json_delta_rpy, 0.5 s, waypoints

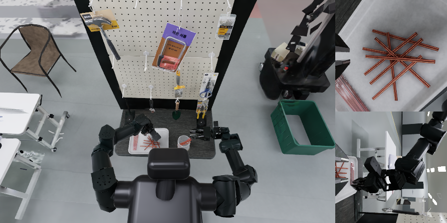R 454 -150 229, 2 100 -9, 100 -2 0, 24. L 535 178 75, 16 15 -98, -69 73 0, 14. Camera -160 -28 1394, 56 3 -83, 3 -100 -2

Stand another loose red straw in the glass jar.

{"right": {"position": {"x": 0.4, "y": -0.7, "z": 0.2}, "rotation": {"roll": -0.1, "pitch": 0.0, "yaw": -0.2}}, "left": {"position": {"x": 13.9, "y": 8.3, "z": -10.6}, "rotation": {"roll": 2.1, "pitch": -2.4, "yaw": -3.0}}}
